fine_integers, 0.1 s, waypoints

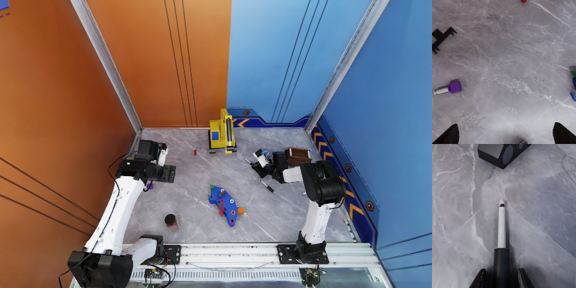R 439 -171 14, 61 52 -60, 65 -76 0, 29. L 268 276 219, 47 -7 -88, -14 -99 0, 86. Camera -128 55 874, 65 0 -76, 0 -100 0
43920,-17141,1408,-23983,-8924,-12100,2947,26758,27629,21870,30054,-2122,7666,8599

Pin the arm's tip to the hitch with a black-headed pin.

44008,-17203,1630,-24035,-8919,-12088,2860,26757,27629,21875,30165,-2076,7603,8654
